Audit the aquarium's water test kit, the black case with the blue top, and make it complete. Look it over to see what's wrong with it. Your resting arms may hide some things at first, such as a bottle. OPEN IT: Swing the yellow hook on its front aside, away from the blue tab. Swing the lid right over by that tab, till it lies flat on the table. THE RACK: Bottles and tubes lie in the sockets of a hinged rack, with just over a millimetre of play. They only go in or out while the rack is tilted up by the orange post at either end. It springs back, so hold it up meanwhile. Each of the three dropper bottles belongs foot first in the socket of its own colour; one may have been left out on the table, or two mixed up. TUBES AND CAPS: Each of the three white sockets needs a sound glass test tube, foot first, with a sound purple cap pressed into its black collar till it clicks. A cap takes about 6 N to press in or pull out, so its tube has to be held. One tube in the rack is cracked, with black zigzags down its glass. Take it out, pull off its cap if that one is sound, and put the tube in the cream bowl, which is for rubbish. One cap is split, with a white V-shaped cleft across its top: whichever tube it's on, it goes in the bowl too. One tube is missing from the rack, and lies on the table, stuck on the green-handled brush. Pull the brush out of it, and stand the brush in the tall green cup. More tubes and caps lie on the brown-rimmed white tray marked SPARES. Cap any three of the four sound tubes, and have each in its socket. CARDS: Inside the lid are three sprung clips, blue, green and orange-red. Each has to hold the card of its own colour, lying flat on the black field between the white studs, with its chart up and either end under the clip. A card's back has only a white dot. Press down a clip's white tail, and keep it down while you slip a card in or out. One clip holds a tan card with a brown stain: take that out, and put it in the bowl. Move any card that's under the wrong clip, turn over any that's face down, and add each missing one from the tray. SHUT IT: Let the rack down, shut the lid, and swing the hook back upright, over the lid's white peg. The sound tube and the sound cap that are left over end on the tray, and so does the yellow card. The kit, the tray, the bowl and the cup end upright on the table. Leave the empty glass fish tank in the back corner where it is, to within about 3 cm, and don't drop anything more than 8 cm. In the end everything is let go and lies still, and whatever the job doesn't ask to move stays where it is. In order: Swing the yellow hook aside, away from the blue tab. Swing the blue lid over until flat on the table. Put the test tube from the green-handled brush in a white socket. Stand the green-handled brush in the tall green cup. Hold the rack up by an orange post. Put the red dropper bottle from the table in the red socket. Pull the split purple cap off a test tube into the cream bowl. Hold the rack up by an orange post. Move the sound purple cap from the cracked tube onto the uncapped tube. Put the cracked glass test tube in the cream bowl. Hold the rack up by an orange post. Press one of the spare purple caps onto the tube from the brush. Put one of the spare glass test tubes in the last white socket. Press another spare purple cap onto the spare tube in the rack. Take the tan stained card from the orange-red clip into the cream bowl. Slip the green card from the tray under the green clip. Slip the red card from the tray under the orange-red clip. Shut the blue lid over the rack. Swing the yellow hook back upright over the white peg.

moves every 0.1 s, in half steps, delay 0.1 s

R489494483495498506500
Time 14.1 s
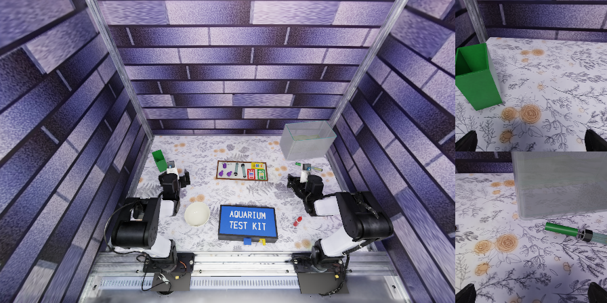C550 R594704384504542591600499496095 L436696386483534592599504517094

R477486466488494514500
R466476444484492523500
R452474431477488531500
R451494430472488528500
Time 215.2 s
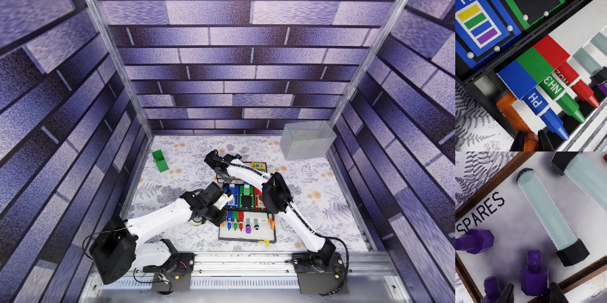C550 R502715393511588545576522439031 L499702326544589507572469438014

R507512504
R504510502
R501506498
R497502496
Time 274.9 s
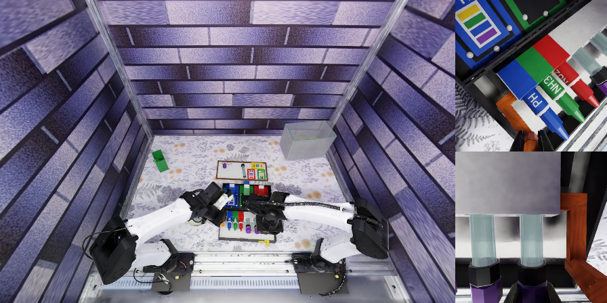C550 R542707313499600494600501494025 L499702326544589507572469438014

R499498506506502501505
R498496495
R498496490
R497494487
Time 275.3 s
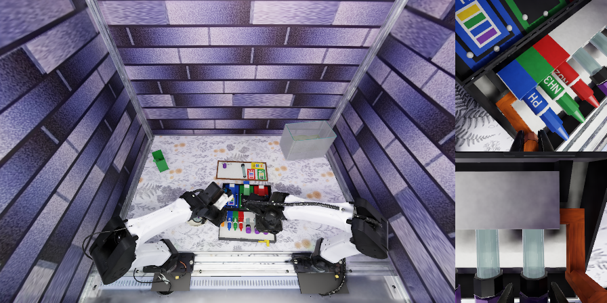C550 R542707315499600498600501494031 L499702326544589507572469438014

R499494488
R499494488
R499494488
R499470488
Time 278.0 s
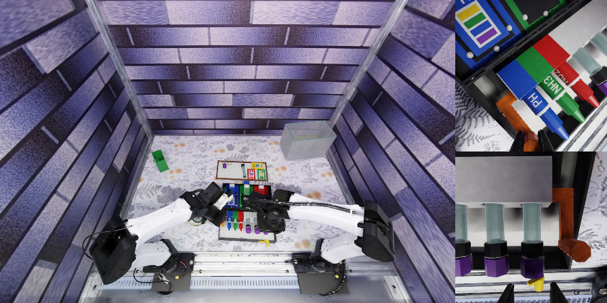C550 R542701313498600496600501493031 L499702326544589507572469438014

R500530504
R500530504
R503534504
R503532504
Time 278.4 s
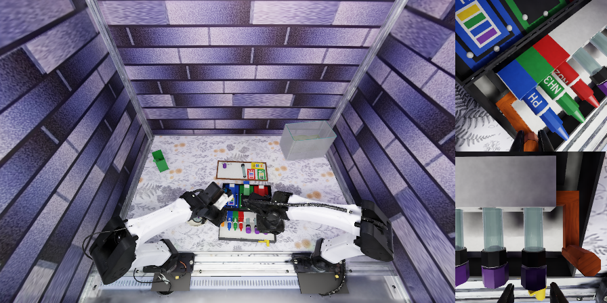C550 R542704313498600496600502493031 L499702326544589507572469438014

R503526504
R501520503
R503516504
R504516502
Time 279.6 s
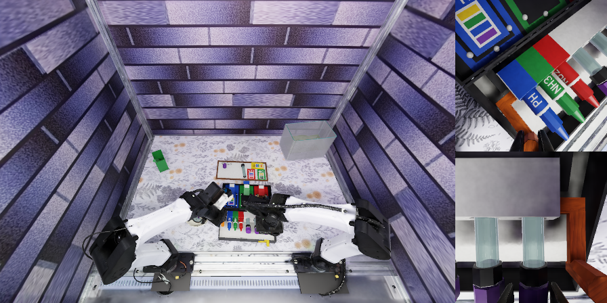C550 R542707314499600498600501494031 L499702326544589507572469438014

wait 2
R501500498500500500492
R501500498500500500492
R501500498500500500484
R501500498500500500487
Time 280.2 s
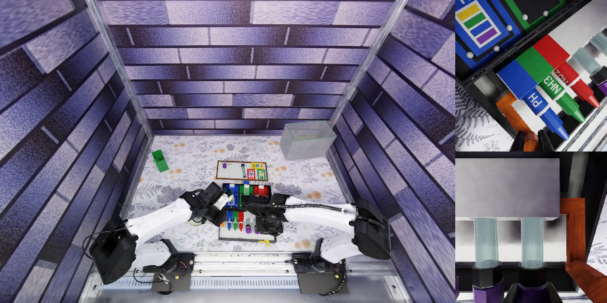C550 R542707313499600498600501494023 L499702326544589507572469438014

R501500498500500500488
R501500498500500500492
R501500498500500500492
R500500500500500500492
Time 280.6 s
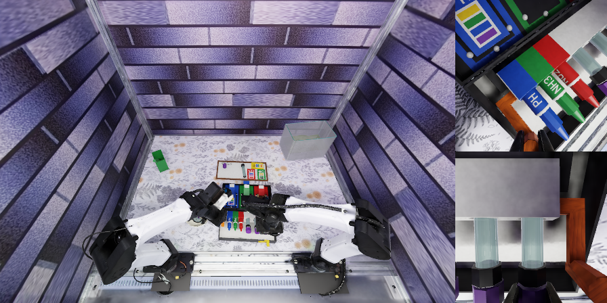C550 R542707313499600498600501495023 L499702326544589507572469438014

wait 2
R501500503
R499500506
R500500509
R500500513
R497500514
R497500519
R496500521
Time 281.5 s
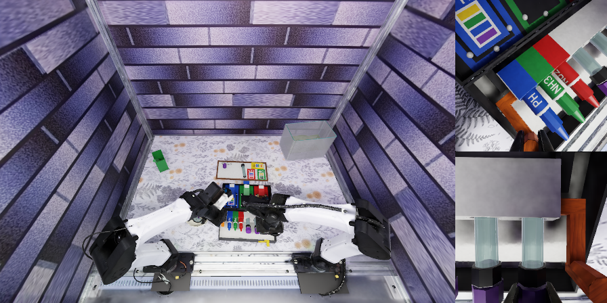C550 R542707313499600498600501496023 L499702326544589507572469438014

R496500521
R496502521
R496502521
R496502521
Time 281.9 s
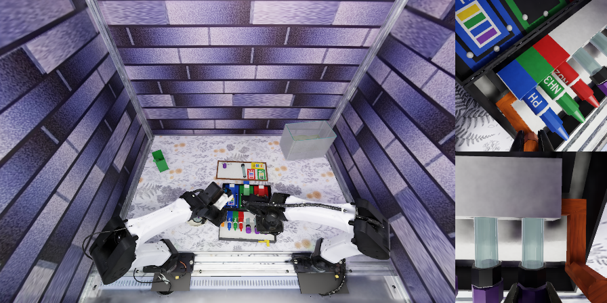C550 R542707314499600496600501497023 L499702326544589507572469438014

R497502519
R499502515
R499502515
R499502515
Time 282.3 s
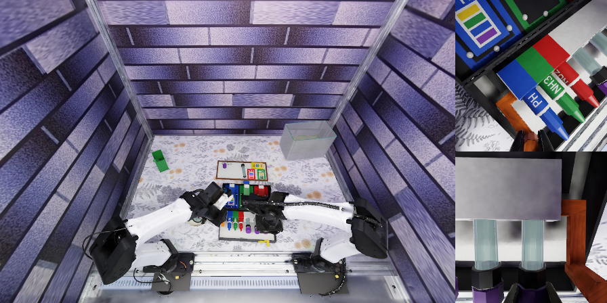C550 R542707314500600495600500496023 L499702326544589508572469438014

R499502515
R499500515
R499502515
R499502515
R499502515
R499500515
R499500515
R498502517
R499502520
R498502521
R497502523504502500490
R498502521507502499490
R498502521507502499490
R498502521509502500490
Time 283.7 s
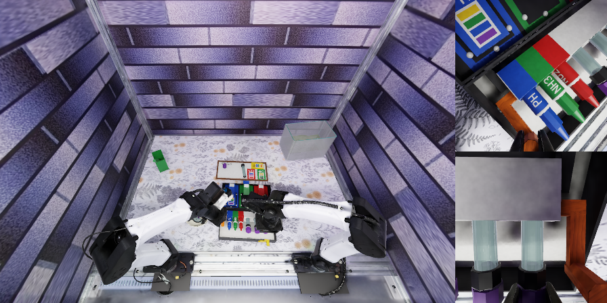C550 R542707314500600493600500496022 L499702327544589508573469438014

R498502521509502500490
R499502520509502500490
R499502520509502500490
R499502520509504500490
R497502519509504500490
R497502519509504500490
R499502520509504500490
R497502519509502500490
R497502519509502500490
R497500519509504500490
R498502513509504500490
R500502504509502500490
R501502498509502500490
R502502492509502500490
R502502492508502502514
R503500495506504501509
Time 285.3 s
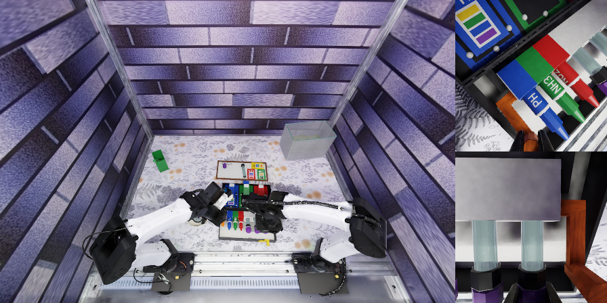C550 R543707315500600496600500496025 L499702327544589508573469438014

R501498494502502501505
R497494487
R497494483
R498494481
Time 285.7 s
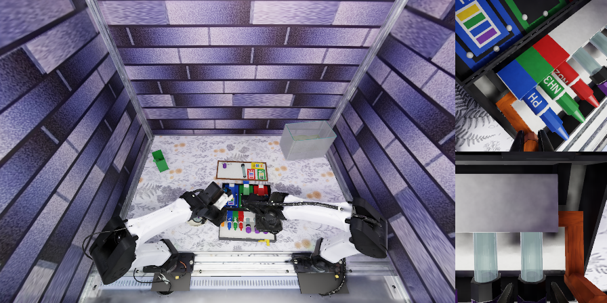C550 R543708316501600500600499495031 L499702326544589508573469439014

R498494481
R499494484
R501494485
R502472487
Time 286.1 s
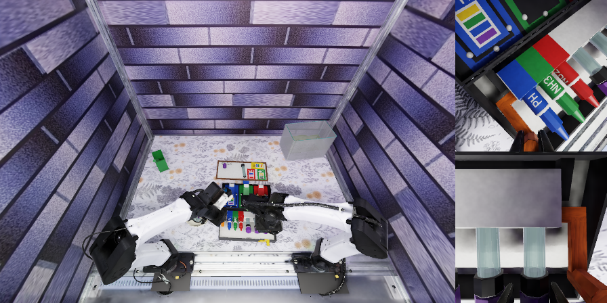C550 R542707315499600499600501495031 L499702326544589508573469439014

R504452488
R502430492
R497418496
R500442496
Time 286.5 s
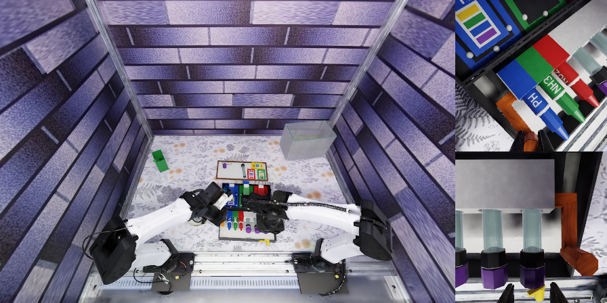C550 R542699314498600498600502495031 L499702326544589508573469439014

R505470494
R508490493
R504494497
R497494501
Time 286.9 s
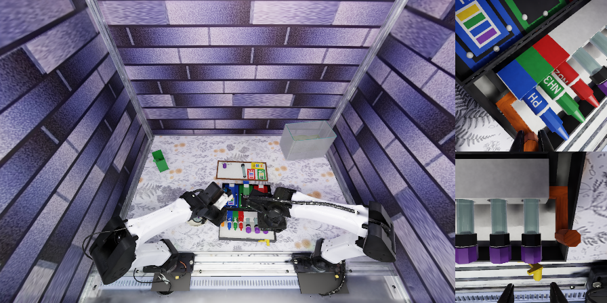C550 R543696313500600497600500495031 L499702326544589508573469439014

R495494502
R494496504
R496498503
hold
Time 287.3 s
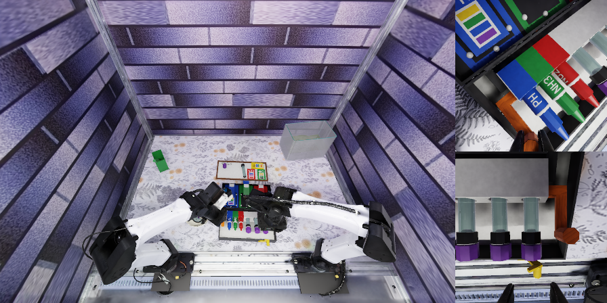C550 R542695313499600497600501495031 L499702326544589508573469438014

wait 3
R500498513504494506500 L500504496509500500490
R502494526505488512500 L500508491519500498490
R503488547509478522500 L497516489533498497490
R504484563511472531500 L496522487545498496490
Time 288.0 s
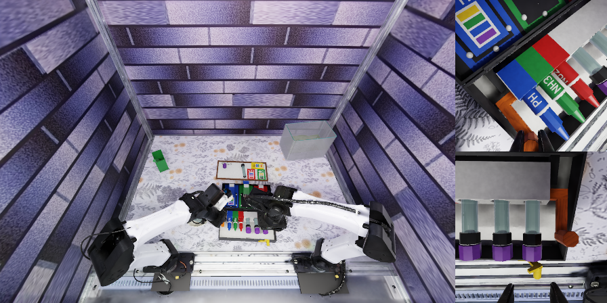C550 R543694316496600498600504498031 L498703325545588513572473436014

R505484570513464536500 L497524489552496495490
R501490568515458537500 L498526495552492495490
R498496566517454538492 L499526502553490493490
R494498564517450540492 L498526504553488493490
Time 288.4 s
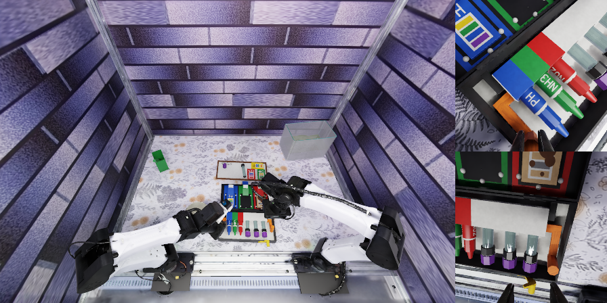C550 R545692326483599501598517508029 L498706321547582532569488428014

R493498566519450541484 L499518511539488493490
R489498569520450544486 L499510515523488494490
R488502568520450544488 L498504517510488494514
R486508567520448544492 L499504515507490495513
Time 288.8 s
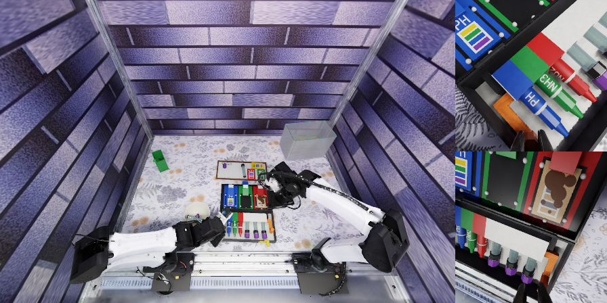C550 R548691338463593503590535527006 L498709320548576544568499427015

R486514567518448543495 L499504515507490495511
R486514567520450544500 L495506513506490496500
R485510569524450546500 L483494503504490500500
R484504575526452549500 L473478491504492500500
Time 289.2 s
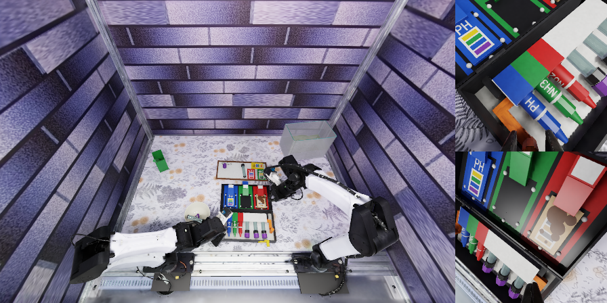C550 R549696347449586496576548543000 L499709321549573547570498429026

R484500575529454549500 L467448490504490502500
R485500569528458546500 L458432494500486504500
R485498551525464540500 L459434501498484508500
R487500547521466538500 L469434516497476510500
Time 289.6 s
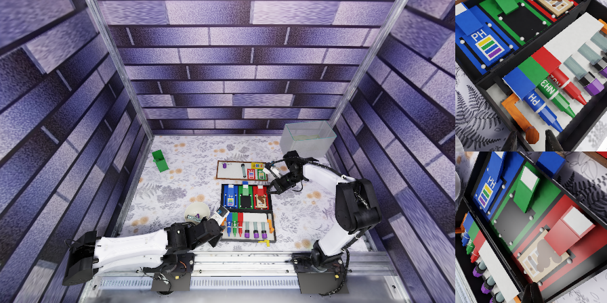C550 R549699356436577492560556557000 L496700320551570550572496431026

R491504547519466537500 L477440527495470513500
R495508545518470536500 L485442533495468513500
R499516542515470537500 L507450544496464512530
R498518539514468539500 L519458550497458510530
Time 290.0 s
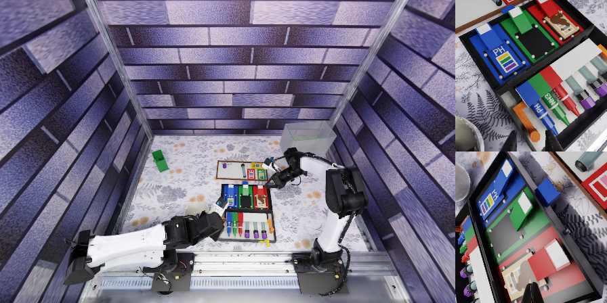C550 R549702366427567488542558570000 L497689324542572554581497441039

R496514534511472535500 L520468544498464508517
R497504514509482527500 L534478542499464502500
R496490494503490520500 L542490542499464502500
R496484491502496514500 L551494544501464503500
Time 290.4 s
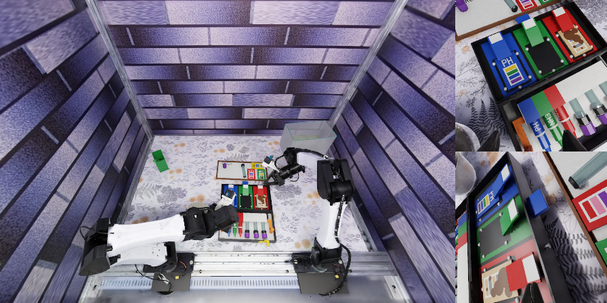C550 R549706371422560482528558577000 L505687330530575558589499455056

R496486494501498512500 L562504541502466501500
R497488496501500512500 L564510537503470499500
R497488496499500511500 L568512535504472497500
R499490497500500509500 L571516532504474497500
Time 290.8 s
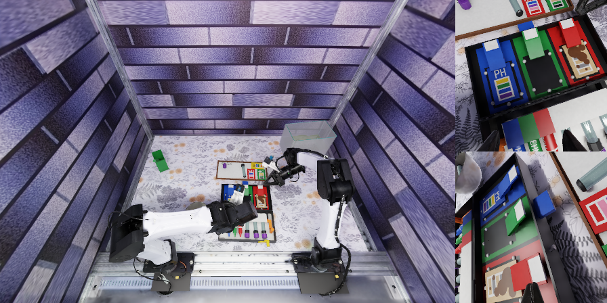C550 R549705371421558482525558577000 L516691336520577561595501469056

R499494497 L573520528504474497500
L570522527504476497500
L568528526504478500500
L564530524504480502500
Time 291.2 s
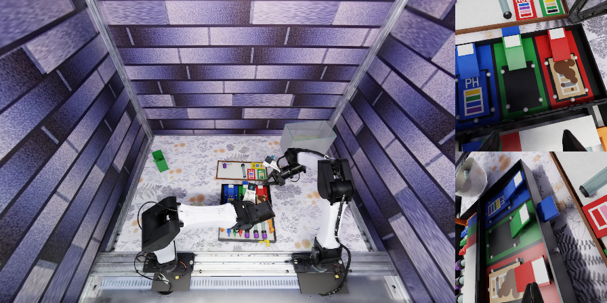C550 R548704371419556482523559577000 L527696339515577562597499478056

R501504498 L561530522504482502500
R501504498 L537520515503486504500
R501504498 L526518511504488506500
R501504498 L520516508504488506500
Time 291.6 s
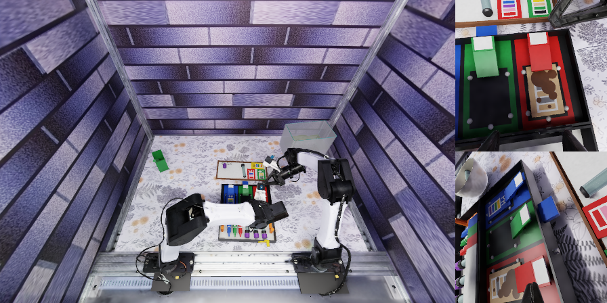C550 R548704371419556482523559577000 L538702342512576563599497485056

R501504498 L520518508503490508500
R501504498 L514520507502492510500
L506518505503492511500
L504514505503494511500
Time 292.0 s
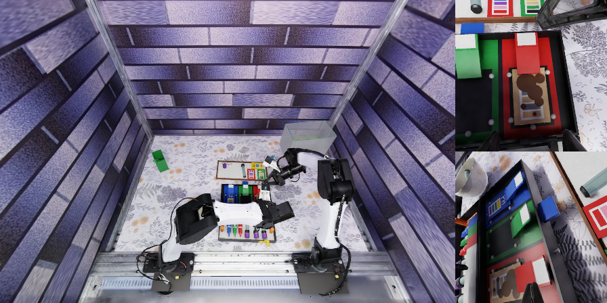C550 R548704370419556482523559577000 L543704344511576564599495489056

L503512504503494511500
L500512504503496513500
L500512504503496513500
L498512504503496513500
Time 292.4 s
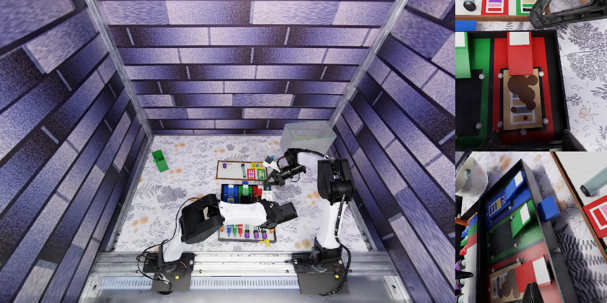C550 R548704370419556482523559577000 L546706344510576564599495491056

L494510504503496513500
L488508501503498513500
L487504500503498513500
L487504500503498513500
